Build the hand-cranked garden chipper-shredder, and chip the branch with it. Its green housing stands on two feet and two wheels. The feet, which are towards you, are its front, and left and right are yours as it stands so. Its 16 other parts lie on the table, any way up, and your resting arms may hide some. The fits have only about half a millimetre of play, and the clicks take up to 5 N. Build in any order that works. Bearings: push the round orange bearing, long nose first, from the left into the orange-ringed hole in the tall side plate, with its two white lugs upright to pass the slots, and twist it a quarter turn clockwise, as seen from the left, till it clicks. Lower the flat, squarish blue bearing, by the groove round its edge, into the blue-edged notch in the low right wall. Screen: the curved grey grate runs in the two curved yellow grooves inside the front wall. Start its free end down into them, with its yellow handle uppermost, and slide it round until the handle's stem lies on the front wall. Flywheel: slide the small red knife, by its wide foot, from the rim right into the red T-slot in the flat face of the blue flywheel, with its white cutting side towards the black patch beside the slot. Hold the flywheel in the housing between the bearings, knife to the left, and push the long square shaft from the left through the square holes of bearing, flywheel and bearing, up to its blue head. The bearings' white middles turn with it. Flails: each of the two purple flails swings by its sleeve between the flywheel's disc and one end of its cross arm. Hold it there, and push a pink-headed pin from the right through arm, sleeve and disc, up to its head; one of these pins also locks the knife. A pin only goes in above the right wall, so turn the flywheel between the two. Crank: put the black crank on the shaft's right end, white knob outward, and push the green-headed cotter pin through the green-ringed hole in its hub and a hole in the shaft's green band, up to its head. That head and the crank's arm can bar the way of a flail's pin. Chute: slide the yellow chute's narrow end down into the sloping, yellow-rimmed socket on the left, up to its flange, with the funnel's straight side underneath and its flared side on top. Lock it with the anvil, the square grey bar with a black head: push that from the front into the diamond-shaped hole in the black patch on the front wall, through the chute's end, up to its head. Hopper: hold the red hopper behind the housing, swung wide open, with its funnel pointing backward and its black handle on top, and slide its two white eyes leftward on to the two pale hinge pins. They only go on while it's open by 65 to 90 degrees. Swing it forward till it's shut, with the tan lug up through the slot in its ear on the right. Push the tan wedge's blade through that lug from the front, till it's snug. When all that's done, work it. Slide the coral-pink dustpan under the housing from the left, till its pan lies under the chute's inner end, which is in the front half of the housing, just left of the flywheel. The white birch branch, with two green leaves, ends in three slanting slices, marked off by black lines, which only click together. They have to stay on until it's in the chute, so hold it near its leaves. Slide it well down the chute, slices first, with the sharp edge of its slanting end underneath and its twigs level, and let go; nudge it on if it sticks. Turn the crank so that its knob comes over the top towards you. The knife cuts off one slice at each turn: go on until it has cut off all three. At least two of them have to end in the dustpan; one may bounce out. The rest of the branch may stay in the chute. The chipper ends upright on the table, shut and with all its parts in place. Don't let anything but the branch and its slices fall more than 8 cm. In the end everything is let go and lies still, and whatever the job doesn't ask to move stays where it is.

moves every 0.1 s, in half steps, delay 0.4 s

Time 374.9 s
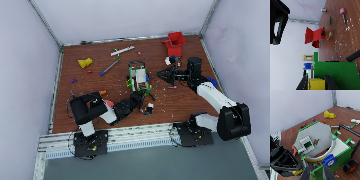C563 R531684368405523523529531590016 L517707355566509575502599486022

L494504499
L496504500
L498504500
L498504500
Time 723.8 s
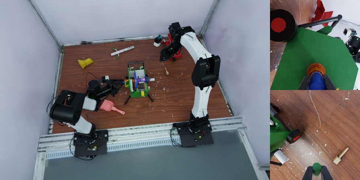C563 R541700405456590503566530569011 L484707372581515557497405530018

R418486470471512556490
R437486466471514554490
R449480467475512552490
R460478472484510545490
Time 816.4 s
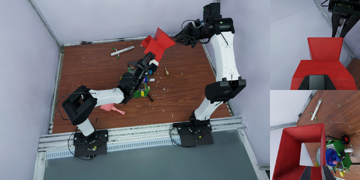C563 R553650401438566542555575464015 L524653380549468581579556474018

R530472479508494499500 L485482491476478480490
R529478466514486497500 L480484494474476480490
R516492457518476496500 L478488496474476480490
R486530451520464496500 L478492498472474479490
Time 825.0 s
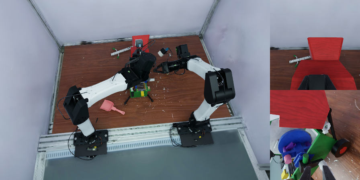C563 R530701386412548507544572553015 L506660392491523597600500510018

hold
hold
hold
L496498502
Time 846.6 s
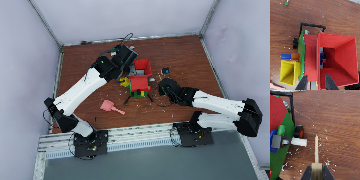C563 R539702364481560578597501524013 L495669368521580556594469510024

R498484434508522503490 L513506513
R507486450508520503490 L511500511
R505488450510520503490 L509498511
R503488446510520505490 L509498511
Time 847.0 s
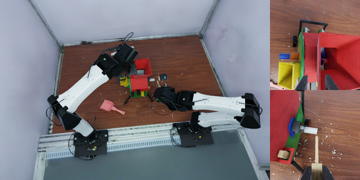C563 R536701355482561578598501522013 L496670368522582553594469510024

R498486454510516505490 L509498511
R494492453510516505490 L511510515
R494494453512516505490 L510520521
R490494455512512503490 L510524519
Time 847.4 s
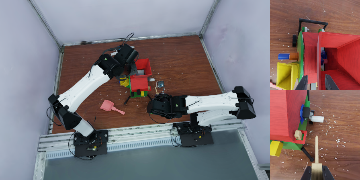C563 R532702344485562577598500518013 L496671368522582553594469509024

R486500473512512503490 L512526521
R486502497512516505490 L514528523
R488498523512512503490 L510518519
R493492537512508503490 L507510513
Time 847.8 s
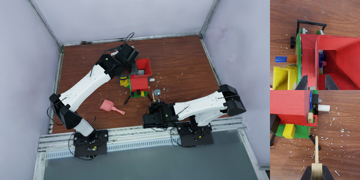C563 R526704333488562577599500515013 L497674371523582553594468509024

R498484546512504503490 L505498507
R500484542512500501490 L504496504
R503482536512498499490
R507482531512498497490
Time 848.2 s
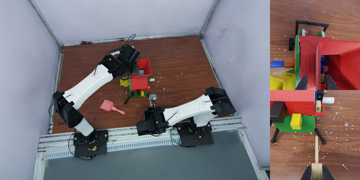C563 R523707333492562578600502508013 L499678373523582552594468509024

R507480529512498497490
R510480527512496497490
R512480527512498497490
R512480527512498497490
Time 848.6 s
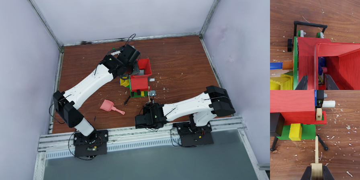C563 R521708338493562578600503506013 L499678374523581553594467509024

R512482521512498497490 L500500498500500500477
R513482515512498497490 L500500498500500500477
R515482509512498499490 L498500500500500500492
R515480509512500499490 L502498500
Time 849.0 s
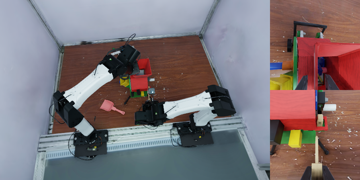C563 R521708341493562578600503507013 L499678374523581553594467509024

R515482509512500499490
R515482509510500497490
R513484507510500497490
R512488505506500497490
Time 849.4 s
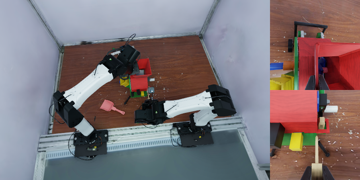C563 R520708341492562578600503508013 L499678374523582553594468508003

R508496503
R506500501
hold
hold
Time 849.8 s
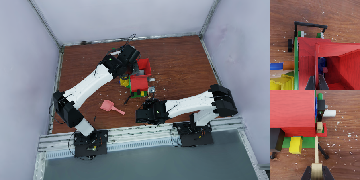C563 R521705342492558581600503508013 L499678374523582553594468508003

hold
hold
hold
R498500500
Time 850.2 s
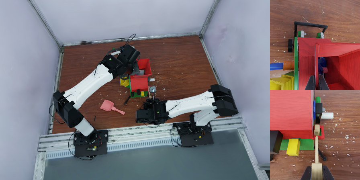C563 R522705343493557581600502508013 L499678374523582553594468508003

R498500502496500500490
R498500504
hold
R498500504
R496500502
R496500504496500504490
R496500502496500504490
R496500502496500504490
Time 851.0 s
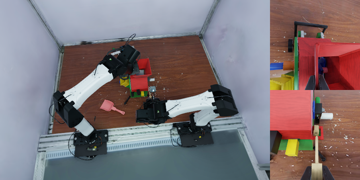C563 R523705343493557582600500508013 L499678374523582553594468508003

R496502500496500504490
R496502500496500504490
R496502500496500504490
R496504498
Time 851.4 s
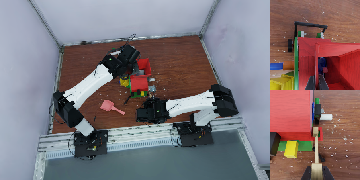C563 R523705344494557582600500508013 L499678374523582553594468508003

R498504498
hold
hold
hold
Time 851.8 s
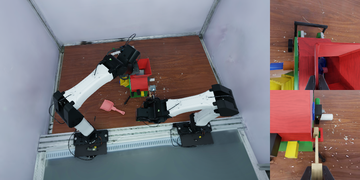C563 R522705344493558581600501508013 L499678374523582553594468508003

hold
hold
R500500504
R499500506
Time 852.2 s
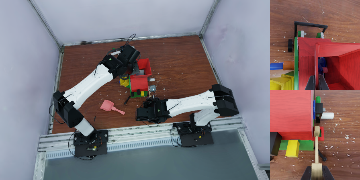C563 R522705344493559580600501508013 L499678374523582553594468508003

R499498506
R499498506
R500498504
R497500506
R497500506
R497500506
R498500504
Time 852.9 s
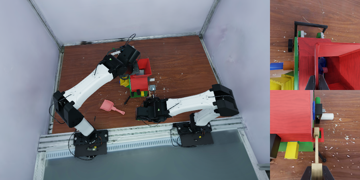C563 R522705345493559580600501508013 L499678374523582553594468508003

R498498504
R500500504
R499500506
R499500506
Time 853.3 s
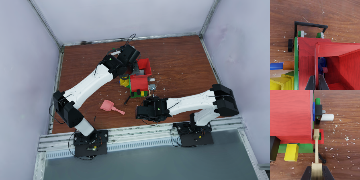C563 R522705345493559580600501508013 L499678374523582553594468508003

R499500506
hold
hold
hold
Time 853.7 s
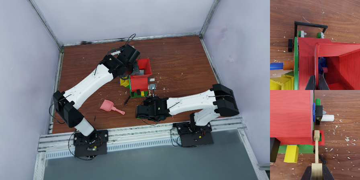C563 R522705346493559580600501508013 L499678374523582553594468508003

hold
R499500510500500500508
R498500518
R496500520
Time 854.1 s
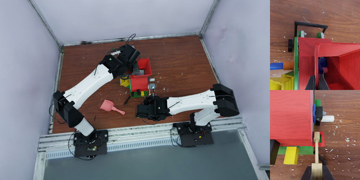C563 R522705347493559581600501508013 L499678374523582553594468508003

R498498518
R499498516502500498500
R499498516
R498494520506502501500
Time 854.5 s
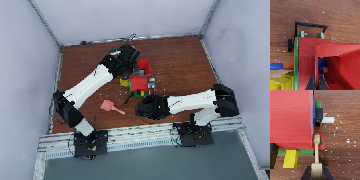C563 R522705349493559580600502508014 L499678374523582553594468508003

R498492524508504503500
R498492522508504503500
R498492520508506505500
R498492518508506505500
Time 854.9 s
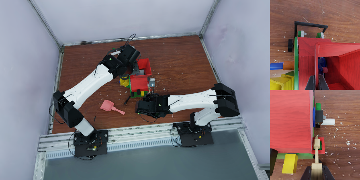C563 R522705350493559580600501509014 L499678374523582553594468509003

R496492518508506505500
R496492518508506505500
R496492518508506505500
R497492516508506505500
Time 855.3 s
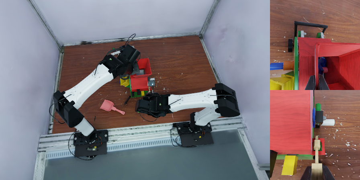C563 R522705351493559580600500509014 L499678374522582553594468509003

R497492516508504505500
R497492514508504503500
R497492512508504503500
R497492512508504503500
R497492512508504503500
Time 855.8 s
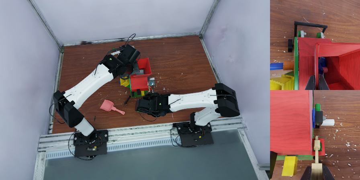C563 R522705351493559580600501509014 L499678374522581554594468510003

R497492512508504503500
R497492512508504503500
R497492512508504503500
R497492510508504503500
R497492510508504503500
R497492510508504503500
R497492510508504503500
R497492510508504503500
R497492510508504503500
R497492510508504503500
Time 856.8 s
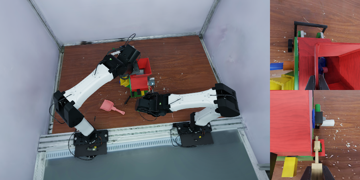C563 R522705352493559580600501508014 L499678374522581554594468510003

R497492508508504503500
R497492508506504503500
R497492508506504503500
R497492508508504503500
R497492508506502503500
R497492508506502503500
R497492508506502503500
R497494506506502503500
R497494506506502503500
R500498504506498501500
R500502500506494501500
R502498504508498501500
R503492510508500503500
R503488514508504501500
R503484516510506503500
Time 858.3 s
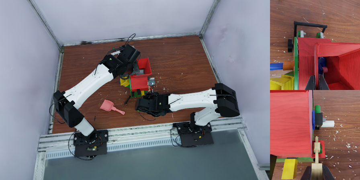C563 R522705352492558581600502509014 L499678374522581554594468509003

R503486514510506503500
R503486512510506503500
R503486512510504503500
R503486512508504503500
